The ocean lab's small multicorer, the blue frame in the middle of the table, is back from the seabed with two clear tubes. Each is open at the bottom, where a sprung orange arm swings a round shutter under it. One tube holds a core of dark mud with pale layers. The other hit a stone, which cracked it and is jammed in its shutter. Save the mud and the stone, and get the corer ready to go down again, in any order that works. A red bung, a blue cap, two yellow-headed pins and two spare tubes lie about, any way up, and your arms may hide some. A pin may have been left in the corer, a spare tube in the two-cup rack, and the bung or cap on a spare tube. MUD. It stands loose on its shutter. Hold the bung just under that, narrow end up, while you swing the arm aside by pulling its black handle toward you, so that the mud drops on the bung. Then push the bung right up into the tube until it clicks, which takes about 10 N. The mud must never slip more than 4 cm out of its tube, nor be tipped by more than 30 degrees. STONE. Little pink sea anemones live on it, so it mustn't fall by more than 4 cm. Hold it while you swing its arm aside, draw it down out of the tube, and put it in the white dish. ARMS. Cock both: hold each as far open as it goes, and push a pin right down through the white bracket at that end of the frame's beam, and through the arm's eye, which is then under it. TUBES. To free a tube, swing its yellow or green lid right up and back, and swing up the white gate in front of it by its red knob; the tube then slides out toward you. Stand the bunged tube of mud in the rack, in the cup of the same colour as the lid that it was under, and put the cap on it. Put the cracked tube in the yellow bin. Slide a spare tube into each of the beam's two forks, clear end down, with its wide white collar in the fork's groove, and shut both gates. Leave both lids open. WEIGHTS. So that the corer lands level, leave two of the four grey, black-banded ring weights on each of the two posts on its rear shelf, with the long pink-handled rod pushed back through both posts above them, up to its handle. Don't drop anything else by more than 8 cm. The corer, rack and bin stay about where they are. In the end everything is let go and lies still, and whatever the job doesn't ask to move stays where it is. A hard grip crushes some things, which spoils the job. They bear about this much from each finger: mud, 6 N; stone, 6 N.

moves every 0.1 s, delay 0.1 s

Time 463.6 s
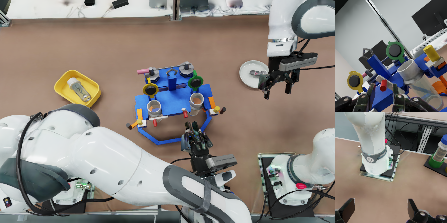C571 R609665317517571431403500476084e683587289 L521655292479504598578561514029e443595263

L492505499496500500500
L492506499496500501500
L493504500
L494504500
L495504500
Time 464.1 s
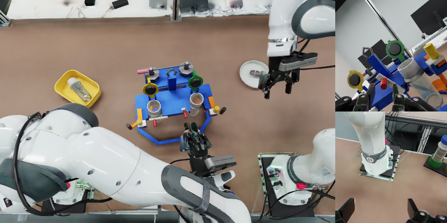C571 R609665317517571431403500476084e683587289 L521655291479505598578562513029e442594263

L495504500
L495504500
L496502500
L497502500
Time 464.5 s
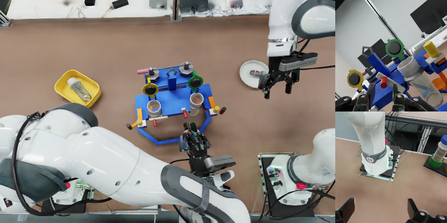C571 R609665317517571431403500476084e683587289 L520656291479506598577562513029e442594263

L497502500
L497502500
L497502500
L497502500
L497502500
L497501500
hold
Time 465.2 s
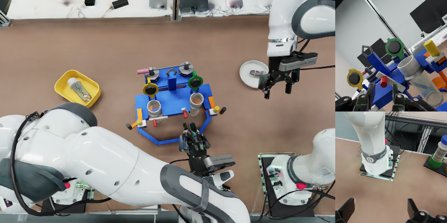C571 R609665317517571431403500476084e683587289 L520656292479507598577562512029e441593264

hold
hold
hold
hold
